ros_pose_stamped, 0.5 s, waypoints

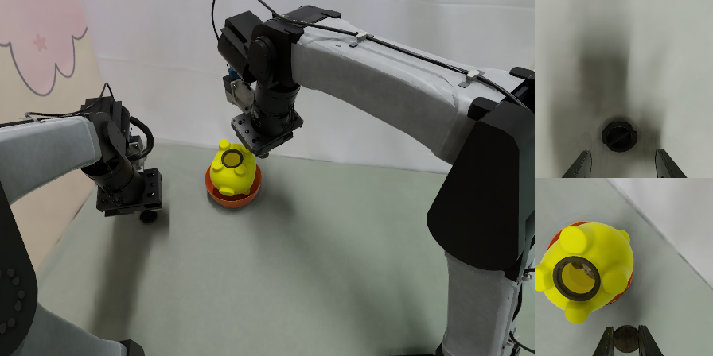R 366 39 140, 21 13 -97, 56 -83 1, 21. L 308 271 39, 16 2 -99, 13 -99 1, 51. Camera 3 49 561, 57 -4 -82, -4 -100 1
right_pose: {position: {x: 0.3664, y: 0.0390, z: 0.1396}, orientation: {x: -0.949, y: -0.290, z: -0.118, w: 0.030}}
right_gripper: {position: 0.0207}
left_pose: {position: {x: 0.3080, y: 0.2711, z: 0.0393}, orientation: {x: -0.995, y: -0.067, z: -0.079, w: 0.002}}
left_gripper: {position: 0.0512}

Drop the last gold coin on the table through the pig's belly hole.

right_pose: {position: {x: 0.3768, y: 0.0933, z: 0.1525}, orientation: {x: -0.925, y: -0.343, z: -0.151, w: 0.057}}
right_gripper: {position: 0.0096}
left_pose: {position: {x: 0.3061, y: 0.2723, z: 0.0373}, orientation: {x: -0.995, y: -0.069, z: -0.077, w: 0.007}}
left_gripper: {position: 0.0525}
